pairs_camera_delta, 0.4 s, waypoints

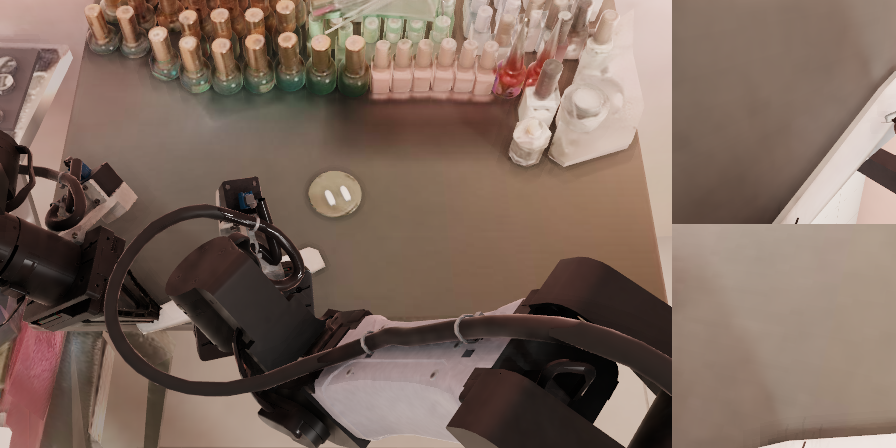R -95 51 742, -32 -28 90, 94 -17 28, 7. L -175 79 735, 66 40 63, 75 -30 -59, 2. Camera 703, 2 -47 -88

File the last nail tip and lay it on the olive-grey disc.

R: position x=-43 y=+22 z=-5 rotation rx=-2.0 ry=-0.3 rz=+0.4 grip=-7 | L: position x=-3 y=+8 z=+5 rotation rx=-1.4 ry=-1.5 rz=+1.3 grip=+1
